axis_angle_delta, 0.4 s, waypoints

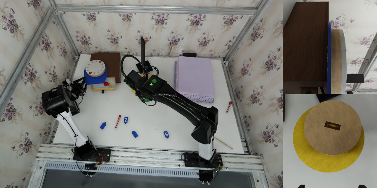R 309 20 240, 61 -1 -79, 0 -100 1, 56. L 445 424 90, 94 -35 -1, 1 -1 100, 35. Camera -140 16 950, 50 3 -86, 5 -100 -1

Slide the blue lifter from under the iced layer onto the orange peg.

right rotation: -0.65 -0.66 -0.38 0.1; gripper: 5.6
left position: 0.0 0.0 0.0; gripper: 0.0
